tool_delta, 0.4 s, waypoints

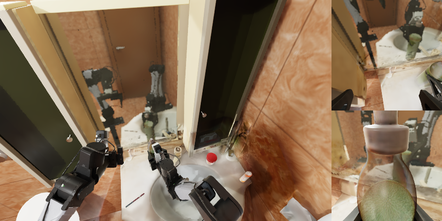R -73 730 424, -47 14 87, 88 -1 47, 56. L -246 578 342, -3 54 84, 100 1 3, 92. Camera 895, -1 71 71, 100 1 0

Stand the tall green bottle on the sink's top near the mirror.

R488496505504502497489 L500500500500500500500
